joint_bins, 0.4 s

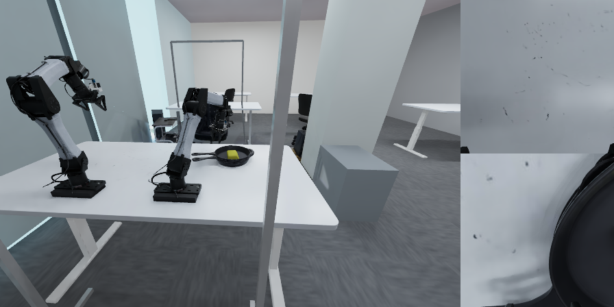R joints -21 124 111 -78 -11 -3, 398 -350 117, 5 19 -98, -31 -93 -20, 39. L joints 14 76 98 -83 7 12, 275 279 328, 49 0 -87, 0 -100 0, 95. Camera -650 -505 487, 92 6 -40, 7 -100 0

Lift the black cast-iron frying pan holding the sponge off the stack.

127 129 111 146 128 127 102 128 128 128 128 128 128 255
